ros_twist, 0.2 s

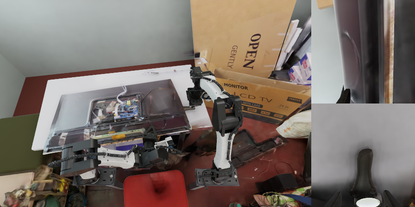R 399 -206 59, -3 15 -99, -99 -14 1, 53. L 211 15 115, 95 -10 -30, -30 0 -95, 36. Camera -107 -21 985, 48 2 -88, 1 -100 -2

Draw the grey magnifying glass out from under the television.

right_twist: {linear: {x: -0.009, y: -0.014, z: -0.096}, angular: {x: 0.00, y: 0.02, z: -0.05}}
right_gripper: {position: 0.052}
left_twist: {linear: {x: 0.001, y: 0.005, z: -0.023}, angular: {x: 0.00, y: 0.04, z: 0.01}}
left_gripper: {position: 0.000}
